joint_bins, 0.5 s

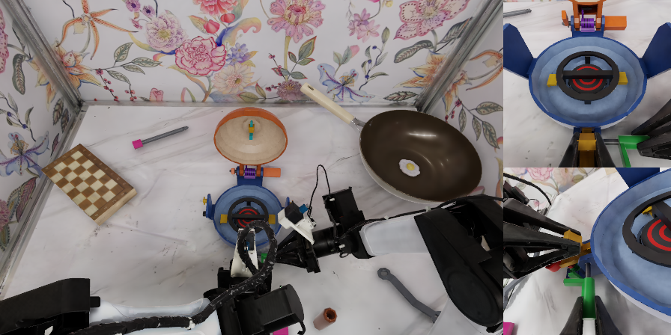R joints 19 108 38 7 -67 -31, 236 -57 31, -14 93 -35, 88 -4 -47, 12. L joints -74 102 48 -9 -55 -58, 228 11 59, 86 -2 -51, -3 -100 0, 15. Camera 8 8 696, 58 -1 -81, 0 -100 1

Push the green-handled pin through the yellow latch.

128 130 128 135 128 129 0 128 128 128 128 128 128 0
